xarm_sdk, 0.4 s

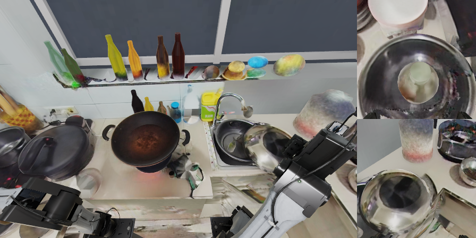R 144 -453 399, 57 -70 -43, -77 -64 0, 69. L 49 705 173, 9 75 -66, 99 -11 0, 71. Camera -104 -49 812, 69 1 -72, -1 -100 -3
right.set_servo_cartesian([144.1, -453.3, 398.6, 179.3, -64.5, -49.8])
right.set_gripper_position(638)
left.set_servo_cartesian([48.8, 704.6, 173.4, 179.8, -48.6, 83.7])
left.set_gripper_position(655)

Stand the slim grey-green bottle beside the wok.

right.set_servo_cartesian([144.3, -453.2, 398.5, 179.3, -64.5, -49.8])
right.set_gripper_position(641)
left.set_servo_cartesian([54.3, 730.1, 154.7, 181.5, -48.9, 79.1])
left.set_gripper_position(649)
